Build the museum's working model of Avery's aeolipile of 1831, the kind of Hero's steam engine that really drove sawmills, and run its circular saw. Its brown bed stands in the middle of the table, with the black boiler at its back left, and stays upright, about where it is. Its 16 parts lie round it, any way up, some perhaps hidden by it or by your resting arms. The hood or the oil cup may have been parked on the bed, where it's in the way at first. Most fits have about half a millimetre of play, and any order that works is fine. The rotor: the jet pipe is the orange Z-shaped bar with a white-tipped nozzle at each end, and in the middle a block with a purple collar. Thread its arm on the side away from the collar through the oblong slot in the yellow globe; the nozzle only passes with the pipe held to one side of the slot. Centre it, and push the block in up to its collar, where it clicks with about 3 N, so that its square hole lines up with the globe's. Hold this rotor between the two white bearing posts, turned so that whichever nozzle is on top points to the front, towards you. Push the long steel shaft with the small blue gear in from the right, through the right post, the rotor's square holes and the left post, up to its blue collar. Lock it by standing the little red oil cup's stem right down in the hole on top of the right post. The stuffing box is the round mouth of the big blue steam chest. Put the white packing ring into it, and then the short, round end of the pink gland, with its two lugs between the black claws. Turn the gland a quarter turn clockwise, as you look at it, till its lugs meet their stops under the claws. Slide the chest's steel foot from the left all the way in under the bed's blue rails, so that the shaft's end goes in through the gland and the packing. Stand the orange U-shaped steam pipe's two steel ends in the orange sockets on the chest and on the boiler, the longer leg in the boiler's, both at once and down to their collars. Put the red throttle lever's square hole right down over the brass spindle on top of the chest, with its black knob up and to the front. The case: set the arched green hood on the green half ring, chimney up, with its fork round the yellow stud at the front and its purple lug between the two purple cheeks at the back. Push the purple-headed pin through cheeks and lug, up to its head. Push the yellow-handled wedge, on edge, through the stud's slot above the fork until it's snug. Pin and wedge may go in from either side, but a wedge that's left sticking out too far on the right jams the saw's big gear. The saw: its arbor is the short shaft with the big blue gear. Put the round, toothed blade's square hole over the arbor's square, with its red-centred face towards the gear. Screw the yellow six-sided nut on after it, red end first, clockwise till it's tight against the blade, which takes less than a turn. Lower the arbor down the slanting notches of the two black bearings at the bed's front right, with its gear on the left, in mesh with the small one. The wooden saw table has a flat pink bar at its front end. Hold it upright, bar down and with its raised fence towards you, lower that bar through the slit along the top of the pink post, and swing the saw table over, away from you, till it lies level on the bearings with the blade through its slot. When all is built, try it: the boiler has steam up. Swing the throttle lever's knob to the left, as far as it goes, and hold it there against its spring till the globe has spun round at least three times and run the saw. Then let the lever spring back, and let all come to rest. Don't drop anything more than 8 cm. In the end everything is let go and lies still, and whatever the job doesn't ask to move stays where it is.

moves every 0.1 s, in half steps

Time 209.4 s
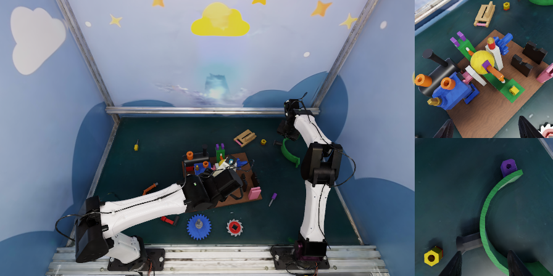C550 R604696421523591536583500445047 L512666342523565572587520454067

L510508459546438438500
L499518453536454451500
L485514470527464465500
L476514484524468476500
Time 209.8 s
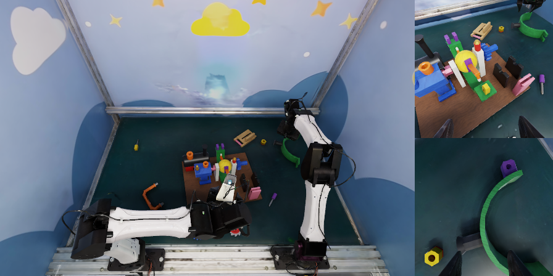C550 R604696421523590536583500445047 L519669331529551581594500467067

L469506505521472487500
L466504514518474496500
L462508518517478503500
L462512515517480509500
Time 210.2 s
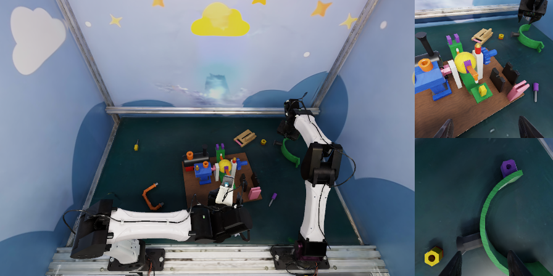C550 R604696421523590536583500445047 L519668330529547584596493471067

L462512515514482511500
L463514514515484513500
L466512514513486513500
L473506513511488511500
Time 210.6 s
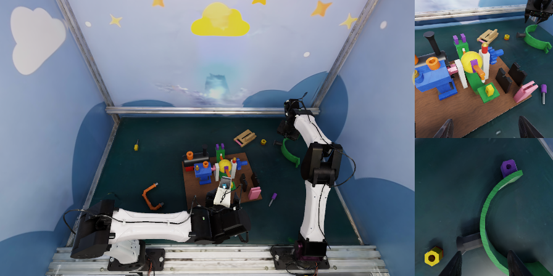C550 R604696421523590536583500445047 L516670331524545586597496475067

L482498510510492507500
L487494507507494504500
L493496504506496503500
L497496503
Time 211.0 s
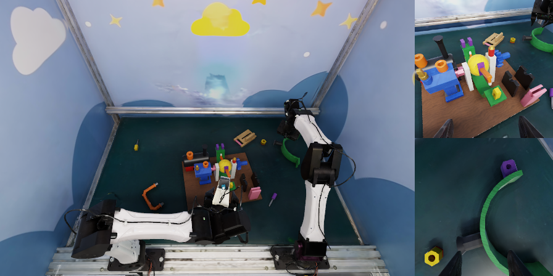C550 R604696421523590536583500445047 L514670332520542588598499478067

hold
hold
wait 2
R503504506503500500500
R504508513504502499500
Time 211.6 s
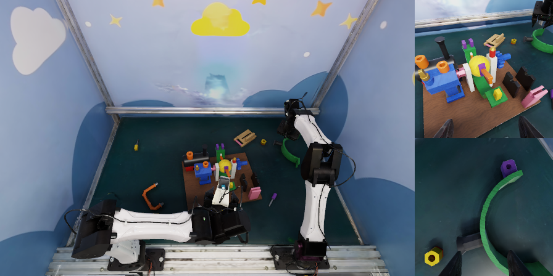C550 R604696421523590536583501445047 L514670332520542589598499479067

R507524521507502499500
R510540524506504497500
R511558523
R511572514496504499500
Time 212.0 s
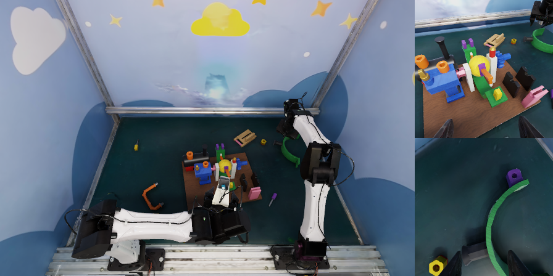C550 R604698425524589540583503445047 L514670332520542589598499479067

R511574506493504499500
R513562501493504499500
R514548500496504499500
R514542500
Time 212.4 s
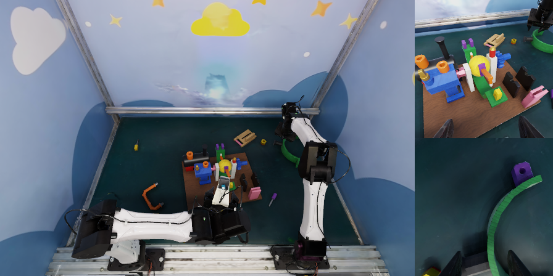C550 R605704426524589538583502444047 L514670332520542589598499479067

R513542499
R511548497493504499500
R511550494493504499500
R511548494493504499500
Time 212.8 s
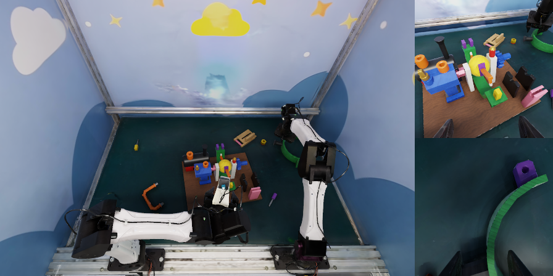C550 R605707427524590538583502444047 L514670332520542589598499479067

R511538497496504499500
R511530497
R511528497
R510528496
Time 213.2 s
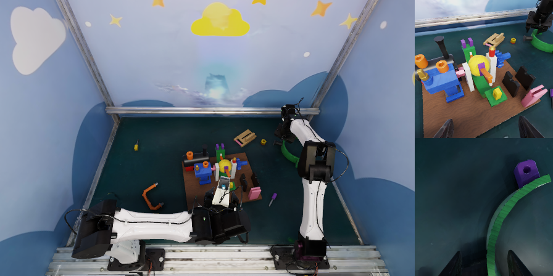C550 R605708427524589538583502444047 L514670332520542589598499478067

R510526496
R509526494
R510524496
R509520494
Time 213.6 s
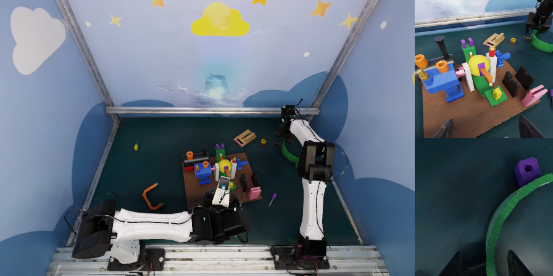C550 R606710427524590537582501443047 L514670332520542589598499478067

R507516493
R504510493
R501506496
hold
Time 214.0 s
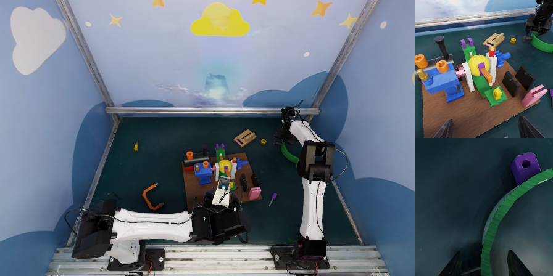C550 R607711427525590536582500443047 L514670332520542589598499478067

hold
hold
R499500499500498500460
R499500499499498501460
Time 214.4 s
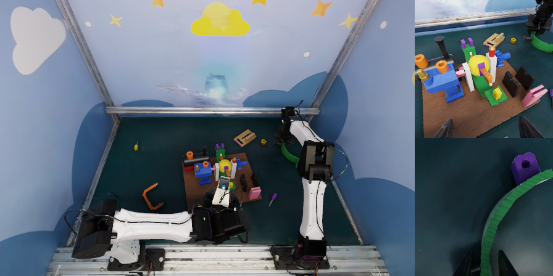C550 R607712427525590536582500442019 L514670332520542589598499478067

R499500499500498500472
R497498500499498501492
R497498500499498501492
R497498500500498500492
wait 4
R497492494496498501492
R497484489493498501492
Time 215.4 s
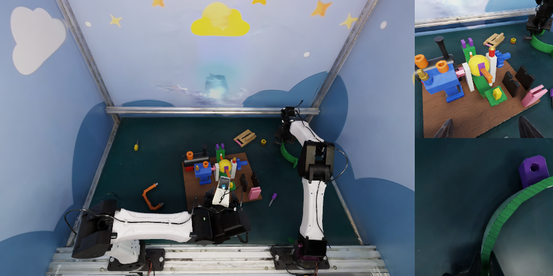C550 R607712426525590535582500442009 L514670332520542589598499478067

R484458496500498508492
R472432505508498514492
R445394510522498528492
R422354509535500538492
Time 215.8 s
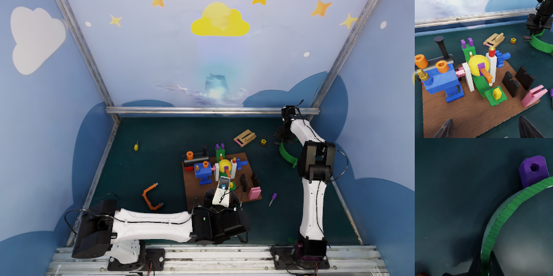C550 R603709425518592534582505444009 L514670332520542589598499478067

R398314499549502555492
R374286492560502567492
R356288482562498577492
R346300478560494584492
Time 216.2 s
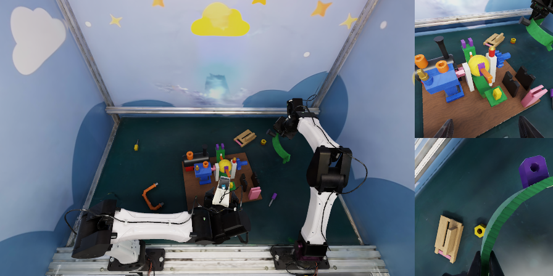C550 R588685420492584553575540448009 L514670332520542589598499478067

R340322469553486588492
R338336461547482591492
R336340448542474591492
R335336438539468591492
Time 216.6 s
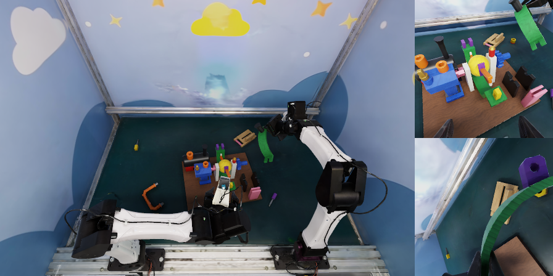C550 R566670411458566563555573460009 L514670332520542589598499478067

R338332424536458591492
R342332411535452589492
R348346397531442585492
R352360387528436579492
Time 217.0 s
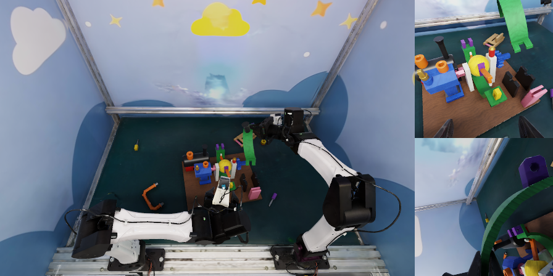C550 R543657398426537555527593474009 L514670332520542589598499478067

R362390386522434571492
R372414385519436562492
R400446405514448548492
R424470426510460535492
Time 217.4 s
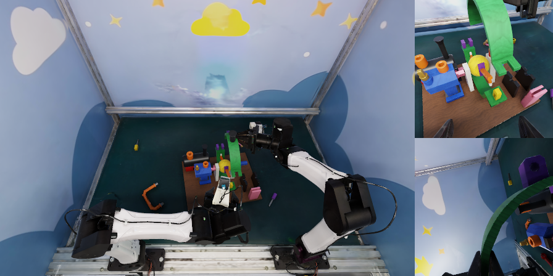C550 R524654383407515533508597478009 L514670332520542589598499478067

R455494457507476524492
R476524479501488513492
R489532489501494507492
R492526491503494506492
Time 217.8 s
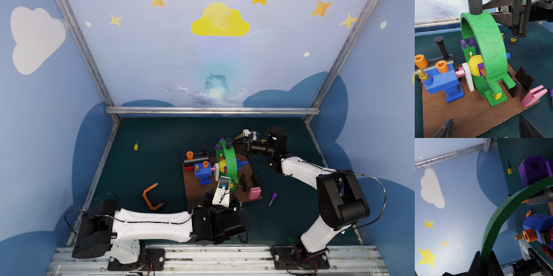C550 R521662380405512527505596473009 L514670332520542589598499478067

R492506491508494506492
R492494491511494506492
R492482491511494506492
R492478491511494506492
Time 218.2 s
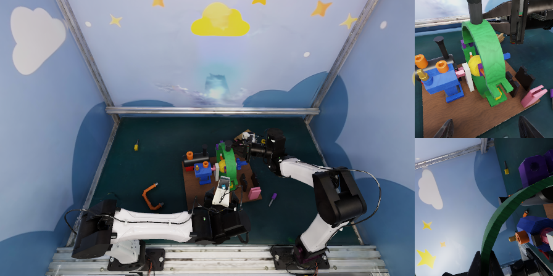C550 R521665380404512527505596473009 L514670332520542589598499478067

R492476491511494506492
R493478490511496506492
R493478490508496506492
R493480490508494506492
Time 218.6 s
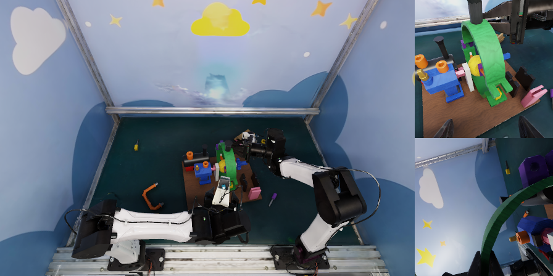C550 R521665380404511527504597474009 L514670332520542589598499478067

R493480493507496504492
R494484494506496503492
R497488497
R500492497
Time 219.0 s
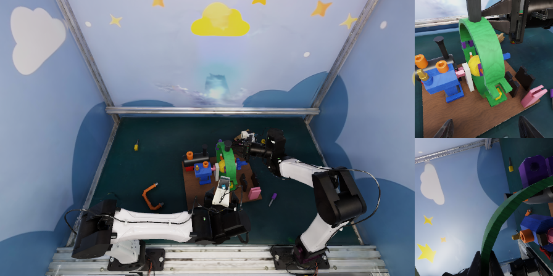C550 R520663379404509525503597476009 L514670332520542589598499478067

R500492500
R500494500
R501494501
R501494501
R501494501
R501494501
R501494501
R500494500
R500494500
R500494500
R500494500
R501494501
hold
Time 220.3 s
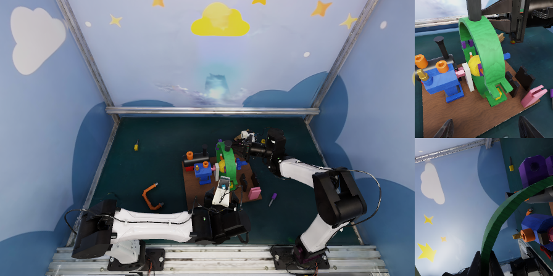C550 R520663379404509525503597477009 L514670332520542589598499478067

hold
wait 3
R501504501501502501492
R501506501504502501492
R501512501
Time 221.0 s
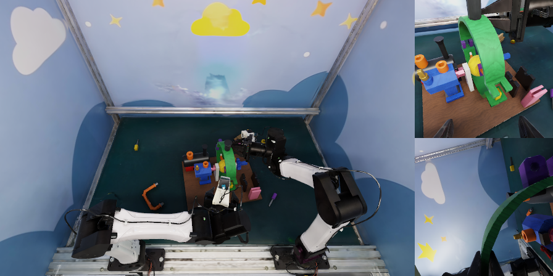C550 R520662379404509525503597477009 L514670332520542589598499478067

R503520503
R504528501
R504532501
R503538500
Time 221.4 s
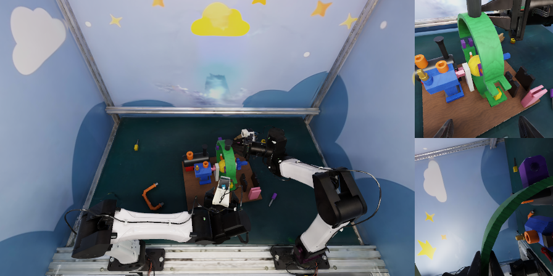C550 R520661379403507525502598481009 L514670332520542589598499478067

R501542501493500499492
R501542501493502499492
R501544501493502499492
R501544501490500499492
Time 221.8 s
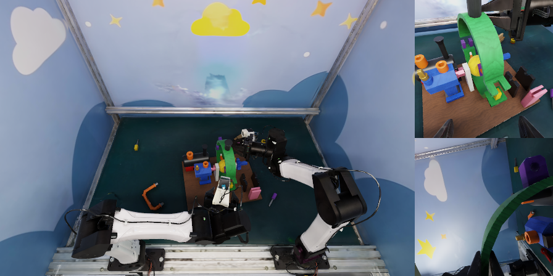C550 R520661379403506525502598482009 L514670332520542589598499478067

R503542503490502499492
R503542503490502499492
R501540501490500499492
R501536501492500497492
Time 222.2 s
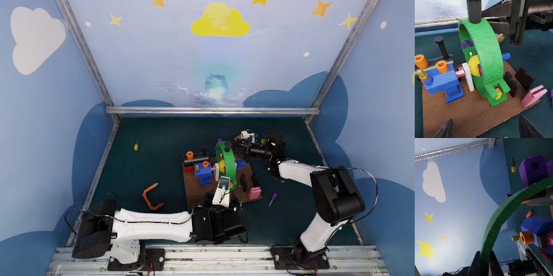C550 R520665379403507525502598479009 L514670332520542589598499478067

R501522501
R501506499
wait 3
R501502499501500501492
R503506500
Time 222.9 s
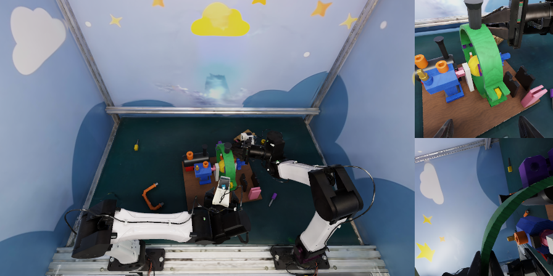C550 R520667379404508525502597478009 L514670332520542589598499478067

R503510503500502500492
R503514503
R503520503
R504522504
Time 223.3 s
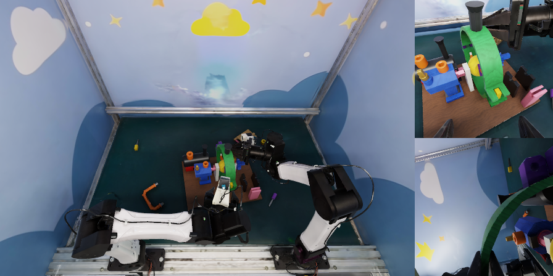C550 R520668379404508525502598478009 L514670332520542589598499478067

R501524504496502499492
R501526504494502497492
R503518503
R501520501
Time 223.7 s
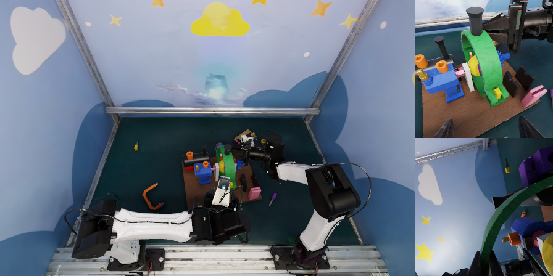C550 R520670379404508525502597477009 L514670332520542589598499478067

R501524501
R503526503
R501528501
R501528501
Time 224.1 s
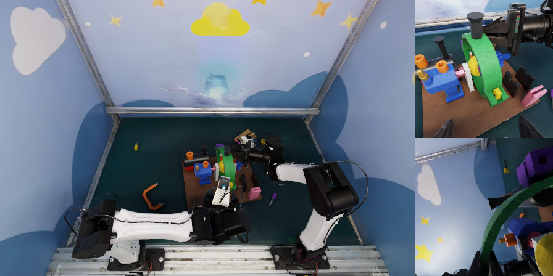C550 R520672379404508525502597477009 L514670332520542589598499478067

R501524501
R501522501494502497492
R501526501492502497492
R501526501492502497492
R501526501492502497492
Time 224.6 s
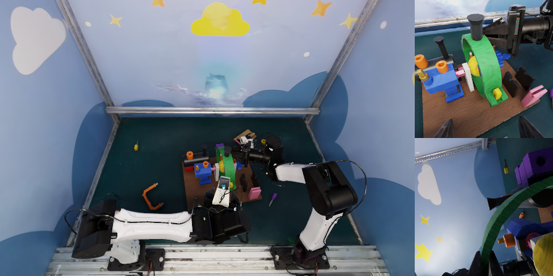C550 R520673379404508525502598478009 L514670332520542589598499478067

R501526501493502496492
R501526501493502496492
R503526500493502496492
R503524500493500496492
R501524499493500496492
R501524499493500496492
R500516500494500497492 L484506507493500510500
R500510500497500500492 L472512514489502520500
R499506499 L446508531479500530500
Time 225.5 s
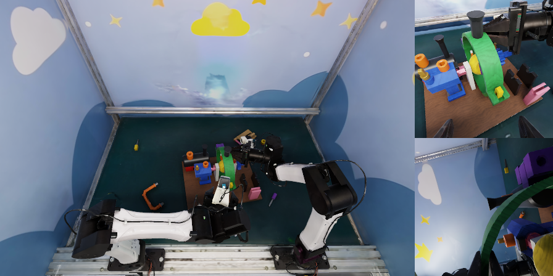C550 R520673379404507525502598478009 L513671333518545587598503478067

R496502499500500500492 L423500548471498537500
R497502500499500499514 L399484563464494538500
R500502500499500499514 L386476570460494537500
R510502499499500499512 L379480574456494535500
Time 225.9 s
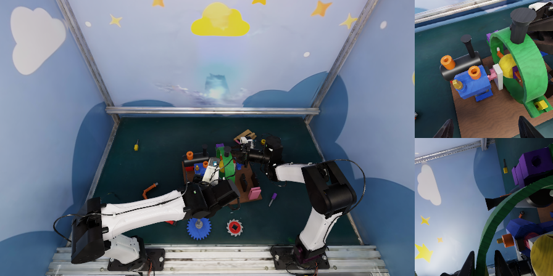C550 R520674379404508525502597476021 L499667346503559580598514486067

R517496494 L378490576453496532500
R528494489500498500500 L381500576452498528493
R543498486496498499500 L386510576452500522493
R555502482487502493500 L391526577450502518493
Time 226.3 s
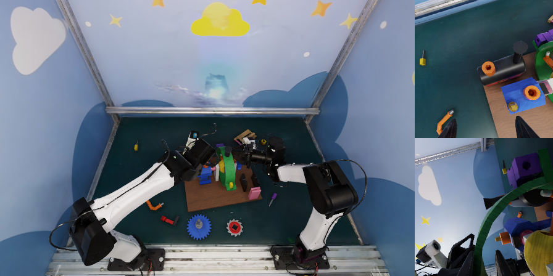C550 R524674379404508526502597476022 L478663363489573567597522493059

R561506479479506490500 L392534576450502512500
R562510478470514481500 L389536573453502504500
R557502481472520477500 L389534570456504498500
R557502481472522469509 L386534564460504491500
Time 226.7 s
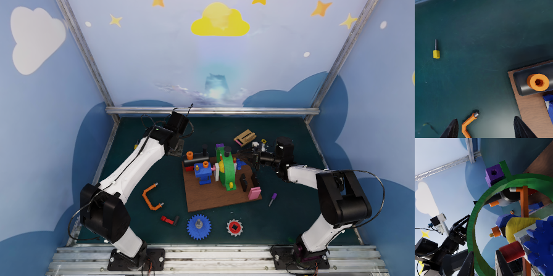C550 R534677377407520532507592462024 L457667378482585549597523495057

R561510482471526462509 L386534561465504487500
R572526482466526452515 L385540560469502483500
R581532485465524445511 L386544559472502480500
R594544475461518438515 L389554559475502477500
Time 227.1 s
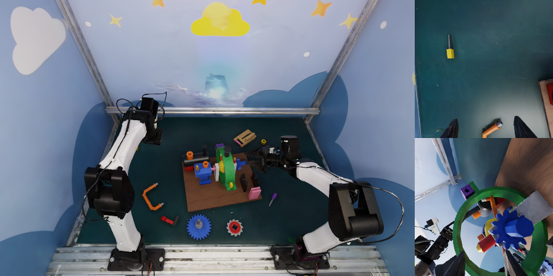C550 R544682376419545537520581445042 L435672391486592536599516499057

R601554462455512432510 L391562560478500474500
R609558440448502428510 L395570559483500474500
R612562423441492426505 L396576560486498474500
R615552398431480430500 L412582550490498479500
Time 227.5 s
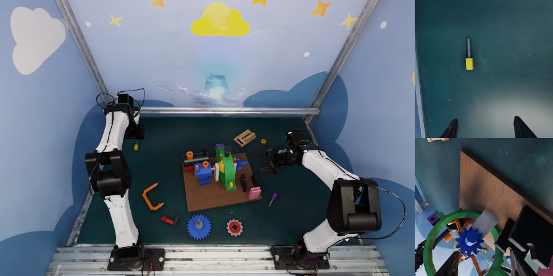C550 R559690372441576526541556428054 L414683403493595529600506504057

R617538379425470433500 L425586546494498483500
R611510373427462443500 L455582528494500486500
R607488375430456451500 L474572522496500490500
R586490402445462464500 L491550517499502493500
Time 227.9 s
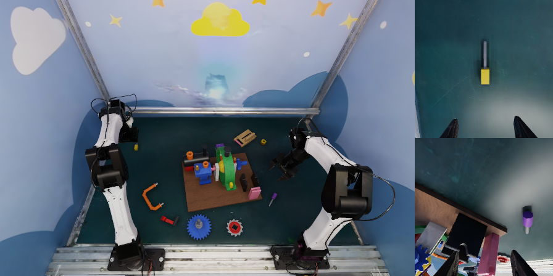C550 R575696361463593492562519424054 L405696407496597524600502507057

R568498430461466474500 L499536513501502493500
R537508441470476487500 L500520508503502494500
R514512449477482494500 L501516504503502494500
R502510456483490497500 L501518499499502493500
